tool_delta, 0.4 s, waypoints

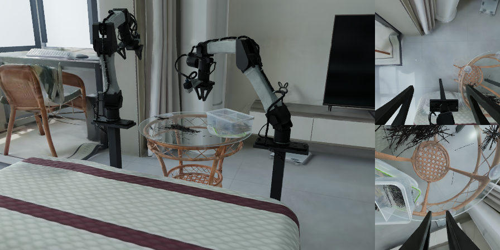R 76 321 1498, -4 100 6, -63 -8 77, 26. L -302 147 1731, 17 90 40, 93 -1 -36, 94. Camera 447, 0 29 96, 100 -1 0

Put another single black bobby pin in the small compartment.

R534559571499500501504 L500500500
